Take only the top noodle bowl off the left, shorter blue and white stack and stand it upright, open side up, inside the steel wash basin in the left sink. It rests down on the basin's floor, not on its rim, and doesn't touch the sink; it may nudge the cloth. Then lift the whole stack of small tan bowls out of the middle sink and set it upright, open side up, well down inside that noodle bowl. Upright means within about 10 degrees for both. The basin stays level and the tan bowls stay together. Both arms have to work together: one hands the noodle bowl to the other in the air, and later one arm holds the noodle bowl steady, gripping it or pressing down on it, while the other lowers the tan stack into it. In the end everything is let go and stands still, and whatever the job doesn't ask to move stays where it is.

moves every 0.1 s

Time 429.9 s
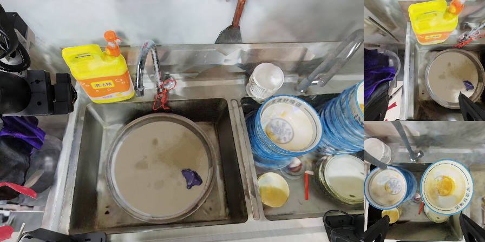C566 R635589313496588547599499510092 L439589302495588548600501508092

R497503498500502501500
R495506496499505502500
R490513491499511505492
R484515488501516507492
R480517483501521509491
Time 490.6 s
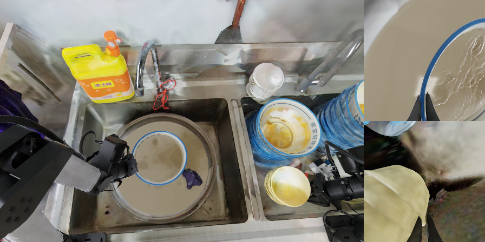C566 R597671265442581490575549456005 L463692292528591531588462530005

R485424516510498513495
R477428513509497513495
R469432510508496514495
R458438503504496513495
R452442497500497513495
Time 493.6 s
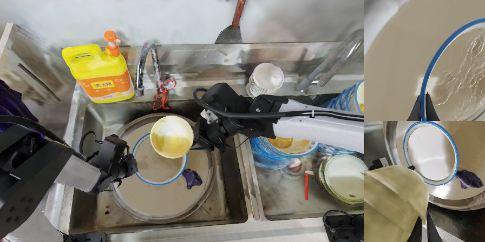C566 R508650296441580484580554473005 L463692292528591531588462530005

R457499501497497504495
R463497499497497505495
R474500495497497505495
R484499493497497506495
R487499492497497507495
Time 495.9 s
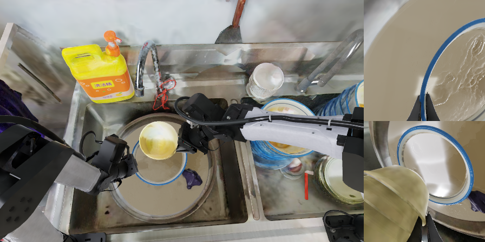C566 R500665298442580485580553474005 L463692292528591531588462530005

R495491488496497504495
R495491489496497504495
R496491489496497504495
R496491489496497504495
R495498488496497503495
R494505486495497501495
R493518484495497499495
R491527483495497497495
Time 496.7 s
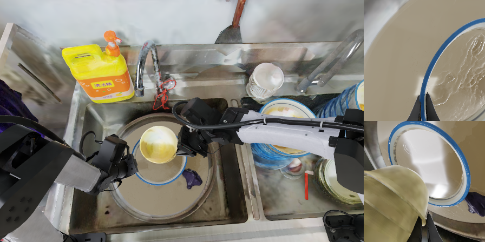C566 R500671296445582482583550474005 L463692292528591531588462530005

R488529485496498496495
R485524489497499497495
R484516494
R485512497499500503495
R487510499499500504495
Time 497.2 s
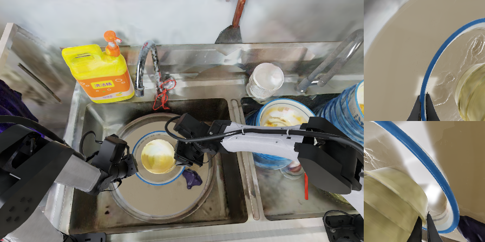C566 R500687292453586479587541473005 L463692292528591531588462530005

R487508500499499505495
R488501499499499505495
R488498498499499506495
R490499498499499505495
R492501497499499504495
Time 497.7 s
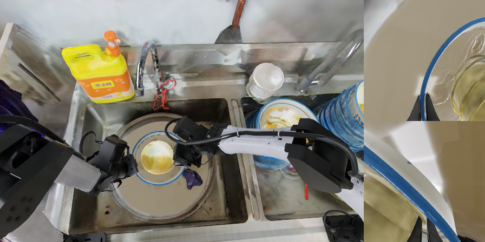C566 R499692293452585481586543473005 L463692292529591531588462530005

R494502496498499503495
R496504495498499503495
R497506495498499502495
R499506494497499502495
R500507493497499501495
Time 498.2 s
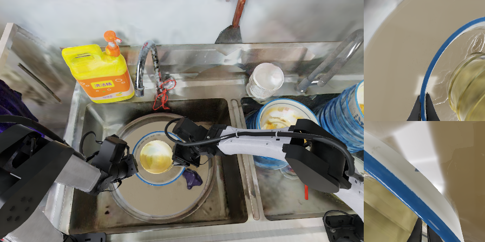C566 R498693293450584482585545474005 L463692292529591530588462530005

R501509493497499500495
R502508492496499500495
R502508492496499500495
R502508492496499500495
R503508492496499500495
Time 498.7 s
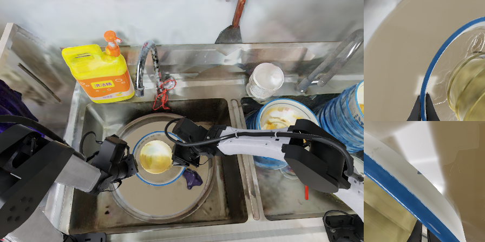C566 R497693293449584482585546474005 L463692292529591530588462530005

R503508492496499500495
R503507492496499500495
R503507492496499499495
R504507492496499499495
R503507492496499499495
R503507492496499499495
R503507492496499500495
R503507492496499499495
R504507492496499499495
R505507491496499500495
R507507491496499499495
R511506489496499499514
R514505488496499499505
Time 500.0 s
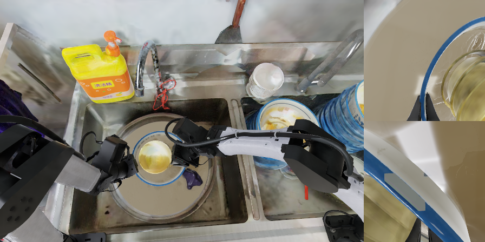C566 R496693293447583482584548475010 L463692292529591530588462529005

R517503488495499498500
R519502488495499496500
R518496489495500496500
R519490490496500496500
R522483490496500496500 L499500501500499501514
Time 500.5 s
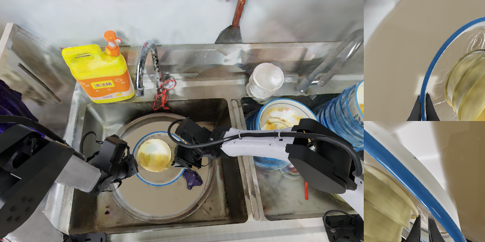C566 R499691291448583481584547475009 L463692291529591530588462529006

R523476490497500497500 L499500501500499501514
R523469491 L497495501501499501510
R520462493 L494488508504498502500
R517454495499500501509 L491481508505497502500
R515449496499500502509 L490474510507497502500
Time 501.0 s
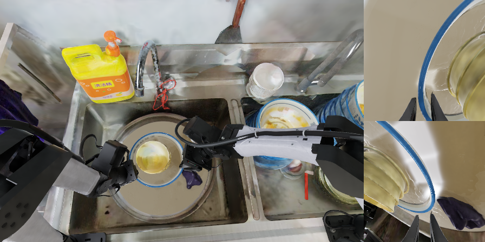C566 R506680287451584479586544474015 L463692284531593521588464530017

R512459497499500502505 L491475515509497502500
R513458496499500501509 L493466519511497502500
R517457495498500500508 L491457519511497502500
R516459496498500500508 L492447522512497501507
R511461498499500502505 L493444526514497501507
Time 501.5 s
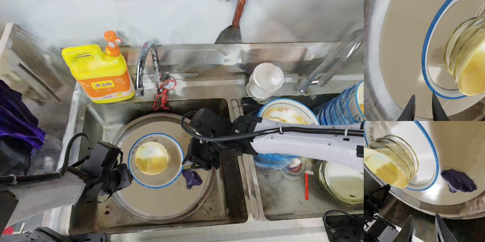C566 R509665286450584479586544474028 L460682278529594516589468532022

R510473499 L495452531515497500500
R509485499 L498453536516497499505
R508491500 L498456535515497500505
R508492500 L498457533515498500500
R508492500 L498459534515497500500
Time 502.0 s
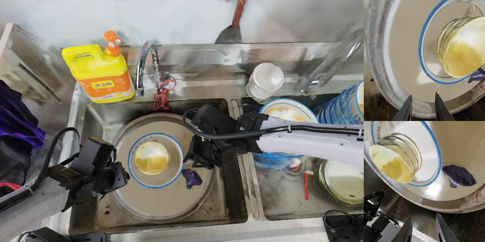C566 R510662286450584479586545474030 L459672277529594517589467532028

R508492499 L497463533515497500500
R507492499 L497465532515497500500
R507492499 L497467531514497500500
R507492499 L497468531514497500500
R507492499 L497468531514497500500
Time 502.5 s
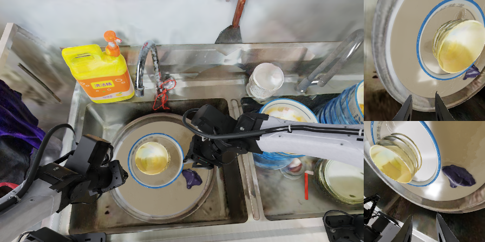C566 R510662286450584479586545474030 L459667277529594517589467532028

R507492499 L497468530514497500500
R506493499 L497469530514497500500
R504496499 L497472531514497501500
R503499498 L497474530514497501500
R502501499 L497476530514497501500
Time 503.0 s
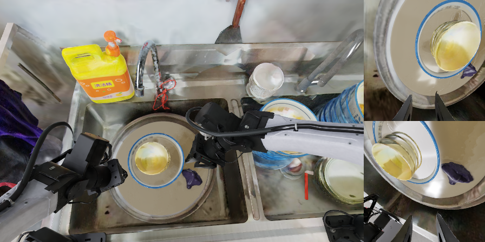C566 R511660286449583478585545474030 L459665278529594518589466532028

L497477529514497501500
L497477529513497501500
L497477529513497501500
L497477529514497501500
L497477529514497501500
L497477529513497501500
L497477529513497501500
L497477529514497501500
L497477529513497501500
L497477529513497501500
L500500500500500500500
hold
L499499504
L498493512506498501500
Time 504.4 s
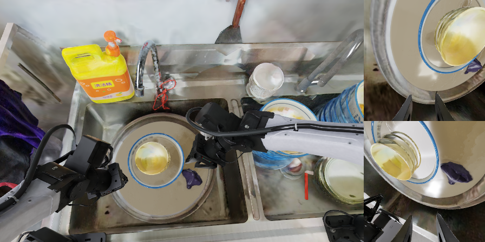C566 R512660286450583478585545474030 L460667274531595511589467533028

L498491516508498501500
L497491517508498501500
L497491517508498501500
L497490517508498502500
L497493513506498502500
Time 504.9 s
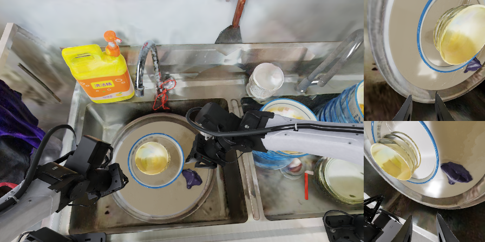C566 R512660286450583478585545474030 L460667274531594510589467532028

L498498506503499501500
L498500503501499501500
L498498506503499501500
L498494512506499501500
L498492515507498501500
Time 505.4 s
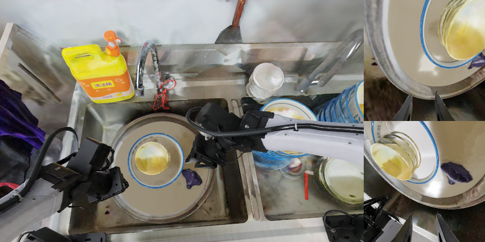C566 R512660286450583478585545474030 L460669270532595505589468533028

L498492516507498502500
L497492517508498502500
L497492517508498502500
L497492518508498502500
L497492518508498502500
L497492518508498502500
L497491518508498502500
L497491518508498502500
L497492517508498502500
L497492518508498502500
L497492517508498502500
L497492517508498502500
L497492516508498502500
L497492516508498502500
L497492516508498502500
L497492516508498502500
L497492516508498502500
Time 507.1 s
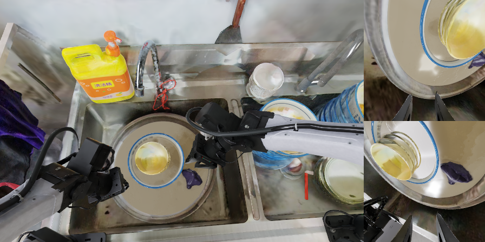C566 R512660286450583478585545474030 L460669270532595505589468533028

L497492515507498501500
L498494513505498501500
L500495511504499500500
L500495510504499500500
L501495510504499500500
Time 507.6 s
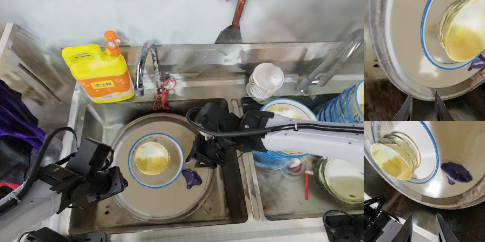C566 R512660286450583478585545474030 L460668271531595507589469533028

L501495510503499500500
L501495510503499500500
L501495510503499499500
L501495510503499499500
L502495509503499499500
L501495509503499499500
L501495509503499499500
L502495509503499499500
L502495510503499499500
L501495509503499499500
L501495509503499499500
L501495509503499499500
L501495509503499499500
L501495509503499499500
L502495509503499499500
L502496507
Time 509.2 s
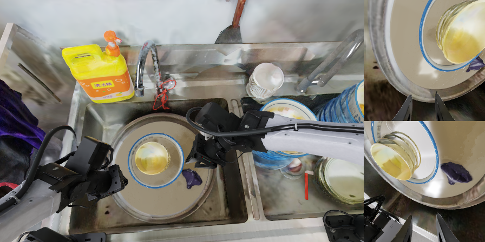C566 R512660286450583478585545474030 L460668273531595509589468533028

L501498504
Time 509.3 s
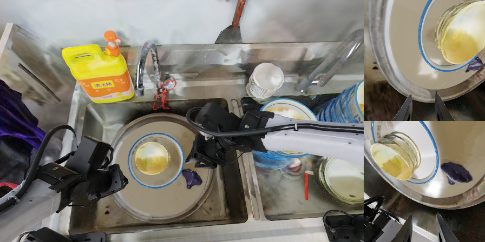C566 R512660286450583478585545474030 L460668273531595509589468533028

done
